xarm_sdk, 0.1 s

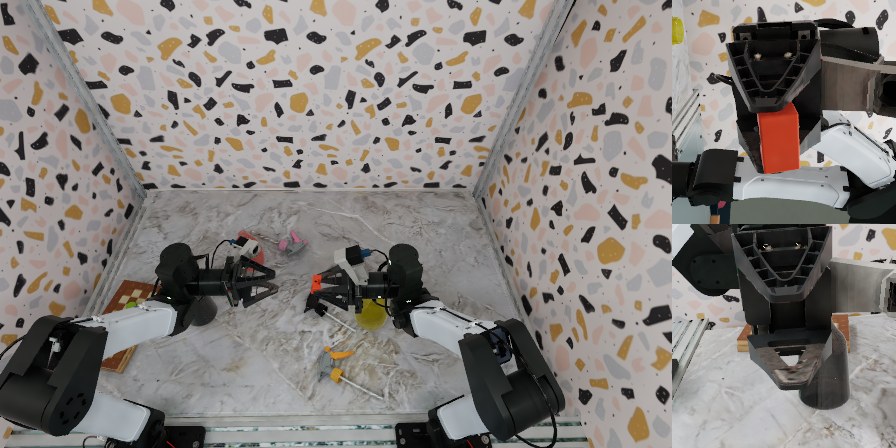R 256 -41 214, 2 100 -4, 100 -3 -9, 36. L 261 60 224, 0 -100 0, 2 0 100, 53. Camera -129 -60 874, 65 -2 -76, -2 -100 1
right.set_servo_cartesian([256.4, -40.9, 214.1, -115.8, -84.5, 24.5])
right.set_gripper_position(333)
left.set_servo_cartesian([261.2, 60.4, 223.7, 90.3, 1.3, -0.1])
left.set_gripper_position(486)

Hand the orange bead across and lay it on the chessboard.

right.set_servo_cartesian([257.4, -35.7, 227.0, -107.3, -88.5, 16.9])
right.set_gripper_position(0)
left.set_servo_cartesian([261.5, 60.6, 223.6, 90.4, 1.5, 0.0])
left.set_gripper_position(491)
